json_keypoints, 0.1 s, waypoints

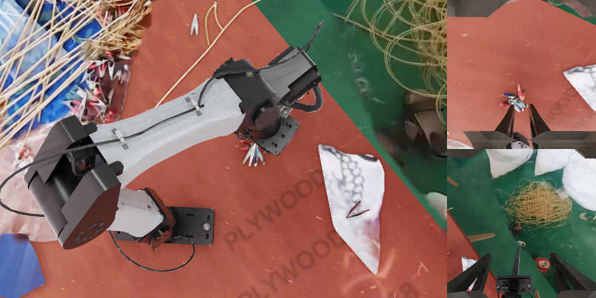R 276 -357 327, 51 -1 -86, -1 -100 0, 92. L 170 104 54, -2 0 -100, -57 -82 1, 25. Camera 2 -4 844, 17 23 -96, 5 -97 -23
{"right": {"points": [214.8, -356.0, 429.7, 276.7, -300.8, 326.4, 275.4, -413.0, 326.6]}, "left": {"points": [171.6, 103.4, 173.5, 156.9, 85.6, 53.7, 182.5, 122.3, 53.4]}}

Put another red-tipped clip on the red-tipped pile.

{"right": {"points": [214.7, -355.9, 429.8, 276.8, -300.7, 326.6, 275.5, -412.9, 326.8]}, "left": {"points": [170.5, 102.9, 156.4, 156.7, 85.2, 36.4, 181.9, 122.1, 36.4]}}
